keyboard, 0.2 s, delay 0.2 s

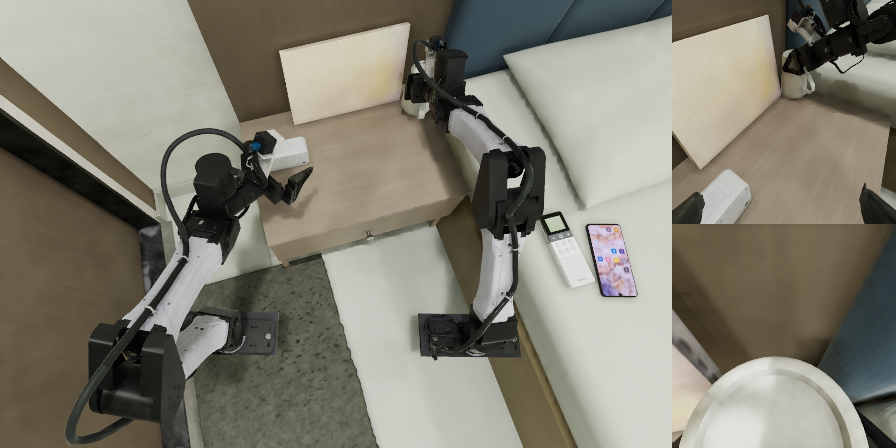R 227 778 665, -9 56 82, 99 1 10, 76. L -91 668 373, 66 26 70, 73 -1 -68, 92. Camera 881, 0 95 33, 100 0 0

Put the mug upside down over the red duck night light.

R> x41
